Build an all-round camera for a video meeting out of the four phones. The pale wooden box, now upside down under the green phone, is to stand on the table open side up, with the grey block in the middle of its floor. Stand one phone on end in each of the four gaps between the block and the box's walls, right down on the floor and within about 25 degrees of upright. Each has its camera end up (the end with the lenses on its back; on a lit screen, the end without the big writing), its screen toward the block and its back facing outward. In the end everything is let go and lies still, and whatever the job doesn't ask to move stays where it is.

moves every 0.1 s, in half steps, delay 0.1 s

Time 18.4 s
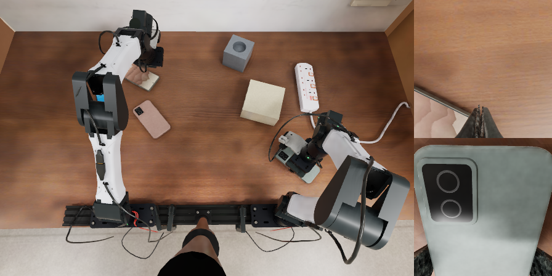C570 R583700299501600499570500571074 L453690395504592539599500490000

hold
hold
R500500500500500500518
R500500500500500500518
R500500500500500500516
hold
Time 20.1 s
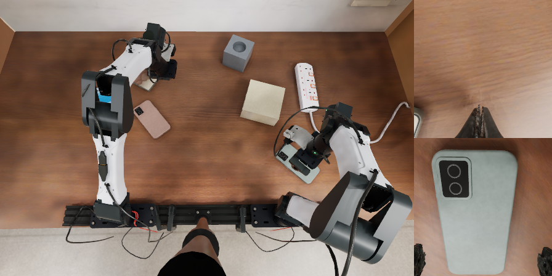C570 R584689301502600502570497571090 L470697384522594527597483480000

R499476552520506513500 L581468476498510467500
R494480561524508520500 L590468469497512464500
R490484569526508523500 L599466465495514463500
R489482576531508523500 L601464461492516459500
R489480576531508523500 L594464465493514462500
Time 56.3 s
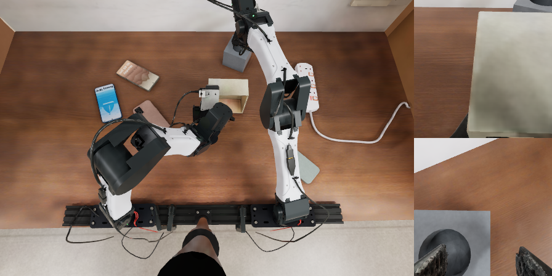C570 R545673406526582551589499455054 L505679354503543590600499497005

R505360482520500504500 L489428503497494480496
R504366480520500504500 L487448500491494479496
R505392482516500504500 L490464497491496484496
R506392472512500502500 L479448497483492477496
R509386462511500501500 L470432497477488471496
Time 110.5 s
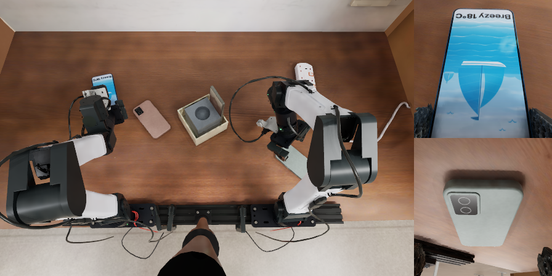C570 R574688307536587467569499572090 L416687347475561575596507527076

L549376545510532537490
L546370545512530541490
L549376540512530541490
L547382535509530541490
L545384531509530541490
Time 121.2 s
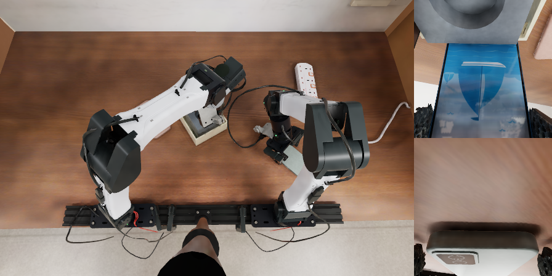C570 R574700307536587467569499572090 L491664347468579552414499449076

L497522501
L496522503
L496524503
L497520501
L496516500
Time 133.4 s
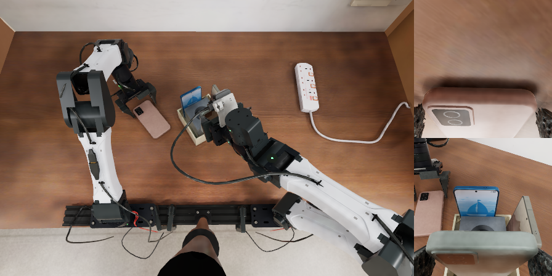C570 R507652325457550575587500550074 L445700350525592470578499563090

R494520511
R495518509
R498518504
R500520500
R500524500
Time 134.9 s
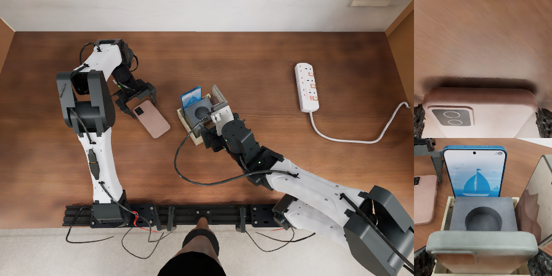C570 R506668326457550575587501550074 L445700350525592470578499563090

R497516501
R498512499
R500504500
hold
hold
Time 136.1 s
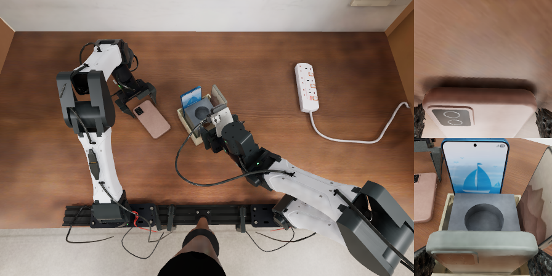C570 R506670326456549575587500550074 L445700350525592470578499563090

hold
R500504500500500500518 L500500500500502500460
R500502500500500500518 L500500500500502500460
R501460489504498505516 L501454510507500499460
R501416478509498509500 L504408518514500499460
R506392469511498513500 L514384517520506497460
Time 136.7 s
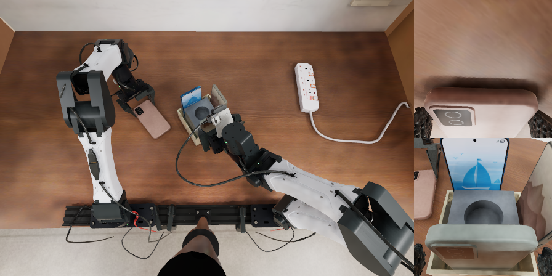C570 R507670324457551575586500550090 L445699349525592470578500563077

R505384471512498516500 L525372516525510495490
R510388473511500513500 L533386506531518494490
R512388477509502512500 L538410493532522492490
R511388483510504515500 L542432482525524491490
R514384487512504516500 L539444478523524492490
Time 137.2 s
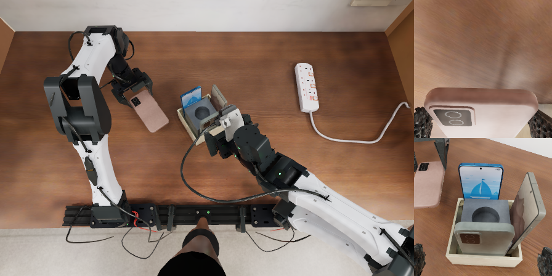C570 R511655318454548575585500552090 L446684350523595480582492557077

R520386488510506515500 L536450483525524491490
R525382488510506515500 L536446488529524488490
R520404493511506513500 L532450488524520490490
R528418481507504508500 L536444488529522488490
R540432467501504503500 L544442485534528487490
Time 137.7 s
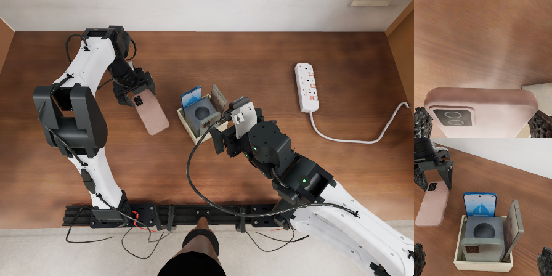C570 R514639314452544576585502552090 L450678348523597491588483545077

R531436476504504505500 L549436481540532485490
R516440491508504511500 L552432480544536485490
R507462499505504507500 L550436479544538485490
R506474501503504506500 L549440477542538486490
R506472501503504506500 L549444477542538486490
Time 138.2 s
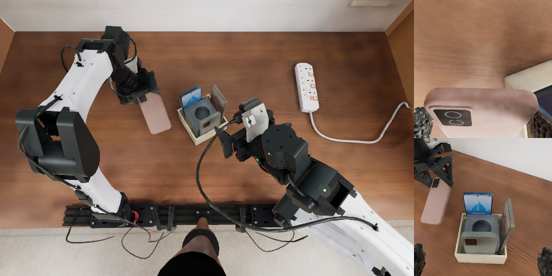C570 R518633311452543577585502552090 L456669346529595514593469520077

R506474501503504506500 L549444477543540487490
R506476501503504504500 L549444477543540487490
R504484500 L550444475543540487490
R504490500 L550444475543542487490
L551444473543542487490
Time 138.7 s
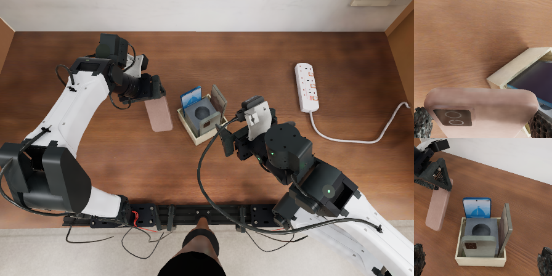C570 R519630311453541578586503551090 L461663344536588531593464494077

L551444473543542487490
L554444472545542488490
L553444470545542488490
L553444470544544490490
L552442467544544490490
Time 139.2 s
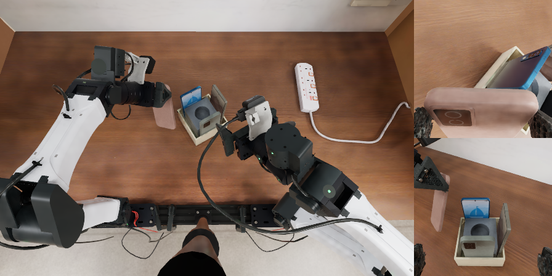C570 R519630311453542578587503550090 L467656342548576545587466464077

L552442467544544490490
L552440462546544491490
L553440461546544491490
L553438456546544491490
L552438455546544491490
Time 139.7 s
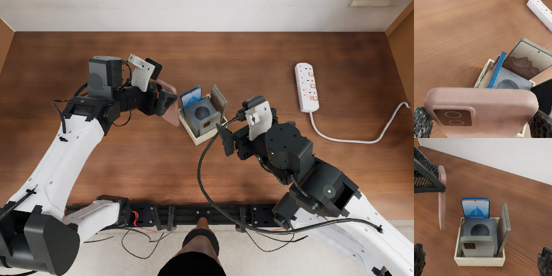C570 R519630311453542578587503550090 L474648338560561552576477439077

L551440452546544491490
L552442451546544491490
L552446446543544492490
L547448446539540491490
L538456455531532494490
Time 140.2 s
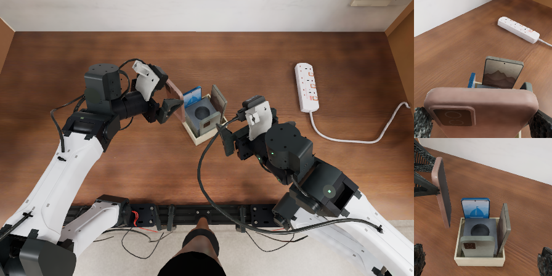C570 R519630311453542578587503550090 L481640332574543552559496419077

L531476469519524494490
L524492481512518495490
L521504486506514497490
L520506488504512497490
L521506491502510496490
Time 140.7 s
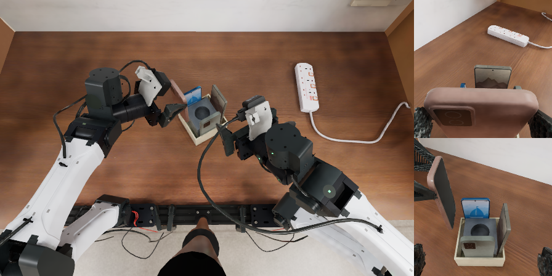C570 R519630311453542578587503550090 L483640331577540550554500416077

L518506492502510496490
L518506492502508496490
L516504491502508496490
L516498491502508496490
L514494492502508496490
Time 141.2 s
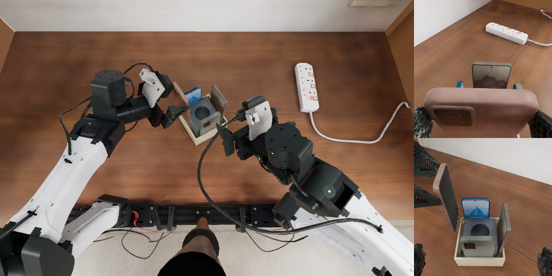C570 R519630311453542578587503550090 L484643331577540549553500415077

L514492492504508497490
L513490489504508497490
L513488489504508497490
L513488489504508497490
L512488491504506497490
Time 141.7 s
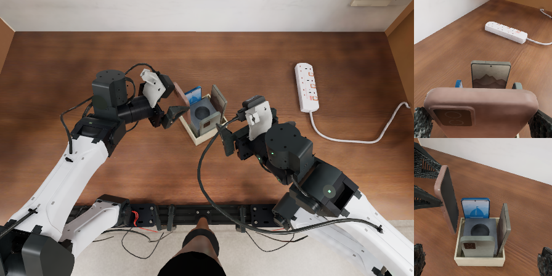C570 R519630311453542578587503550090 L485643331578541548553499415077

L508488493504506497490
L505490496
L502490496
L501492498
L500492500
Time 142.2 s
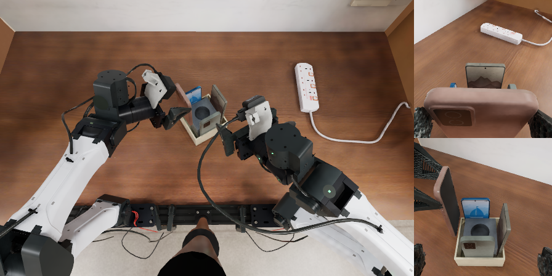C570 R519630311453542578587503550090 L486643330579540546550499414077

L500492500
L499494502
L499494502
L499496502
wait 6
L500512500498500499490
L501524498496500500490
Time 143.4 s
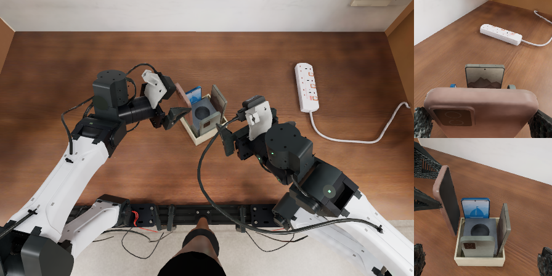C570 R519630311453542578587503550090 L486642330580539546550500413077

L500536496493500501490
L500548491488500501490
L499554490486500501490
L500552491486500501490
L499550493486500501490
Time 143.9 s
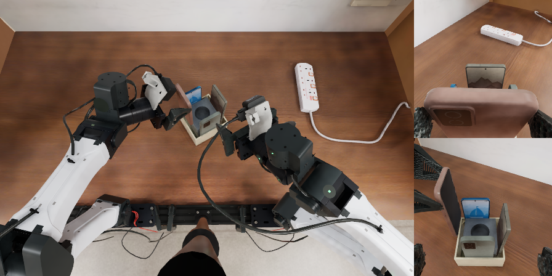C570 R519630311453542578587503550090 L486644330580538547550501413077

L498548495486500501490
L501538498491500500490
L502528501496500498490
L500528500
L500534496491500500490
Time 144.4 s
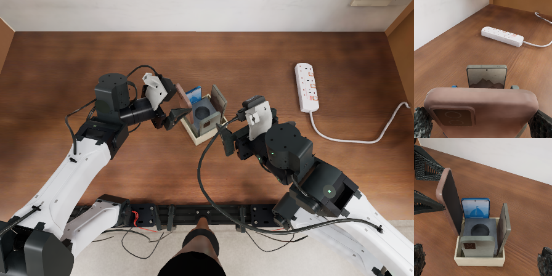C570 R519630311453542578587503550090 L487644331580536548550503413077

L500538496488500501490
L498538495488500501490
L498536495487500502490
L499536493487500502490
L500530496490500501490
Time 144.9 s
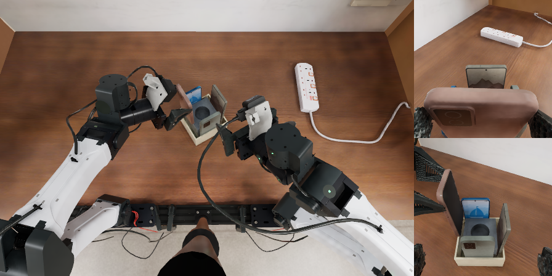C570 R519630311453542578587503550090 L487645331581536547549502413077

L499522497493500501490
L499512497
L501502498
hold
hold
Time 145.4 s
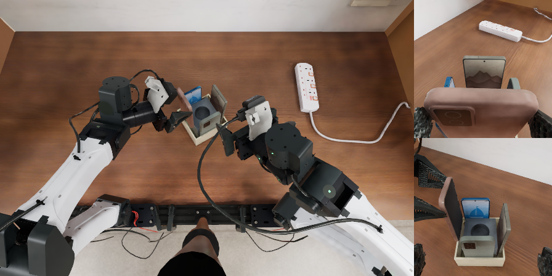C570 R519630311453542578587503550090 L487649330580538545549500413077

L500504500
L500510500
L500518500
L502520501
L506524506
L510524507
L508524507
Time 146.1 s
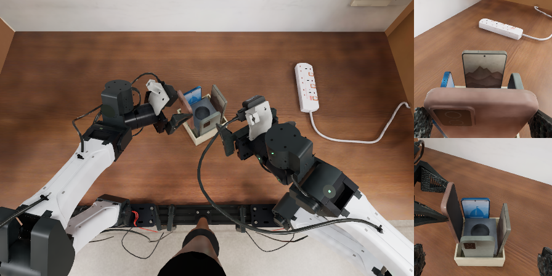C570 R519630311453542578587503550090 L487653331581538545549500413077

L505522503
L499526502
L497528501
L497540501
L498546504
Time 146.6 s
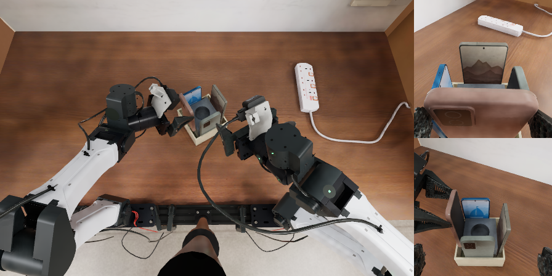C570 R519630311453542578587503550090 L488657330581538545549499413077

L498536504
L499532502
L498524504
L498526504
L499528502
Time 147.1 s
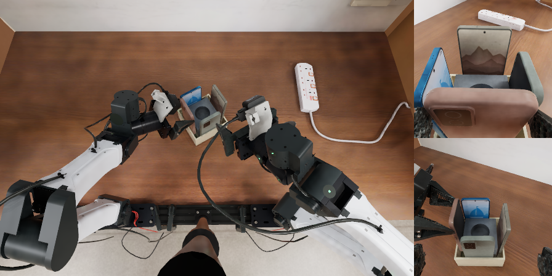C570 R519630311453542578587503550090 L488664330581538545549499413077

L499524502
L498520504
L498520504
L498518504
L499516502
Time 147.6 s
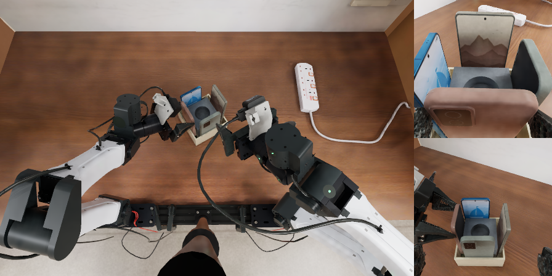C570 R519630311453542578587503550090 L488669330581538545549499413077

L499508502
L499504502
L498502504
L498502504
L498502504
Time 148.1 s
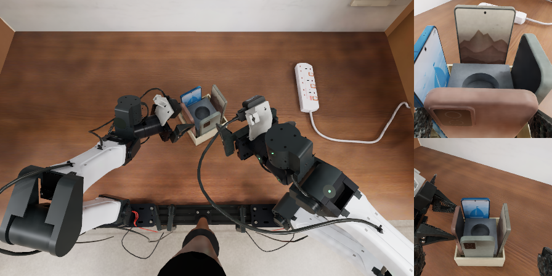C570 R519630311453542578587503550090 L488670330581538545549498413077

hold
hold
hold
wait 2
L499500502499498502514
L499500502500498500514
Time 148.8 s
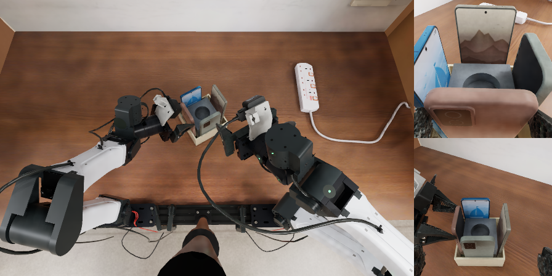C570 R519630311453542578587503550090 L487670330581538545549499413078

L499500502500498500513
hold
hold
hold
L489466499504498500500
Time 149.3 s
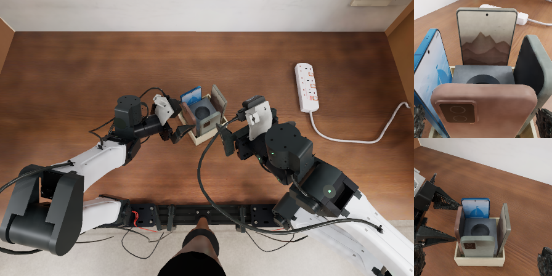C570 R519630311453542578587503550090 L487670331581537546550500413090

L480430498511500497500
L473412495515500497500
L470410497517502498500
L470418493513504498500
L469418490513504498500
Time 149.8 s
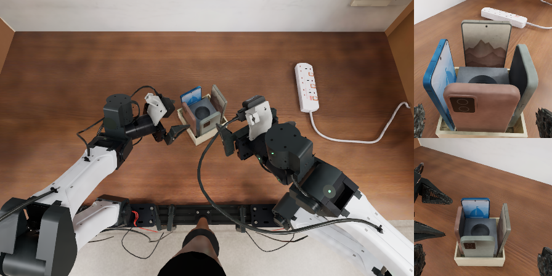C570 R519630311453542578587503550090 L482661327579539547551499414090

L480416491508506498500
L491414491501506498500
L499432497504506497500
L500450504508504498500
L499468506508504498500
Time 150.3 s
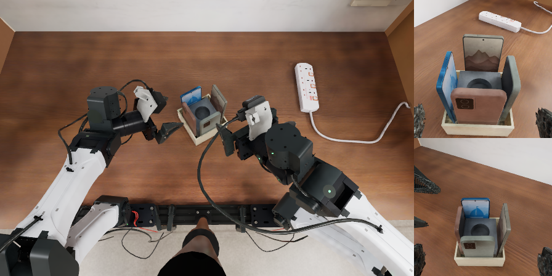C570 R519630311453542578587503550090 L480652325580541545550497414090

L497472505506502497500
L499472506506502497500
L499472506506502497500
L500478504
L499488502
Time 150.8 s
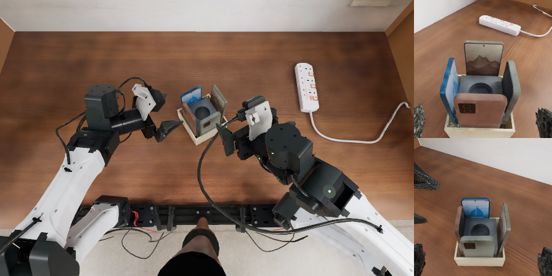C570 R519630311453542578587503550090 L479649326580539545550498413090

L500494500
hold
hold
hold
hold
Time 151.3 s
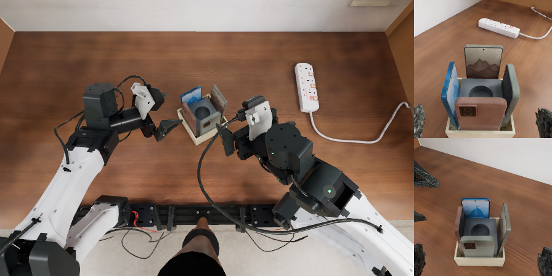C570 R519630311453542578587503550090 L479649326581538545549499413090

hold
hold
hold
hold
hold
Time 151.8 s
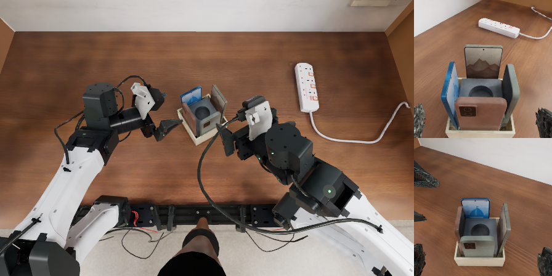C570 R519630311453542578587503550090 L479648326581538545549499413090

hold
hold
hold
hold
hold
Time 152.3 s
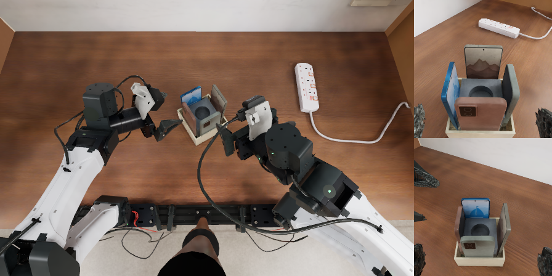C570 R519630311453542578587503550090 L479648326581538545549499413090

done
